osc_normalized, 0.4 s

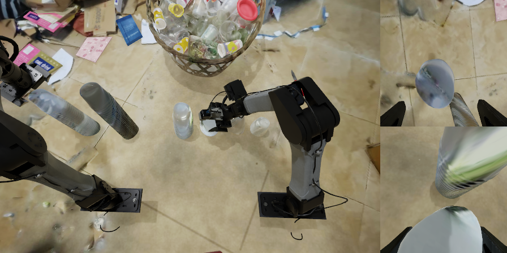R 332 -41 148, -1 67 -74, 97 19 15, 80. L 346 571 380, 23 33 -92, 86 -51 3, 92. Camera -10 -7 920, 38 6 -92, 3 -100 -5

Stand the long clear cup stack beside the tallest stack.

[-0.004, 0.006, -0.001, 0.004, 0.006, 0.005, -0.99, 0.020, 0.074, -0.238, 0.004, 0.002, 0.006, -1.00]
